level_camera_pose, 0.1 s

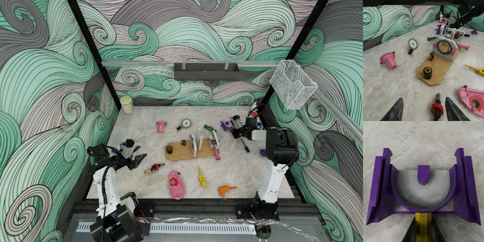R 360 846 632, -30 68 66, 91 0 41, 17. L -202 667 366, 67 36 65, 69 -1 -72, 58. Camera 861, 0 76 65, 100 0 0
R590712408470568566591500541017 L449667341567536565569499428058

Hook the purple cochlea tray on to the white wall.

R590711408470568566591500541000 L449667341567536565569500428059
